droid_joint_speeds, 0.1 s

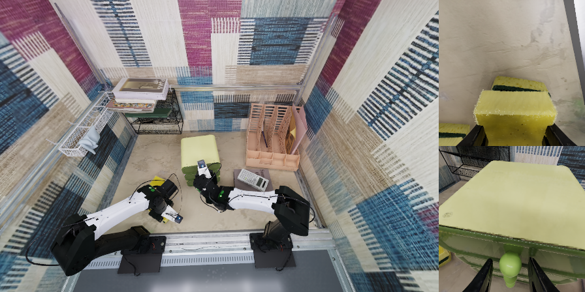R joints 64 88 52 8 43 19, 288 23 194, 89 29 -36, 32 -95 1, 36. L joints -36 68 36 -58 -6 83, 137 225 45, 4 8 -100, -87 49 0, 55. Camera -123 -54 893, 63 -2 -77, -3 -100 0

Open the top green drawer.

[0.01, 0.03, 0.03, -0.03, -0.02, 0.01, 0.61, 0.01, 0.00, 0.00, 0.00, 0.00, 0.00, 0.45]
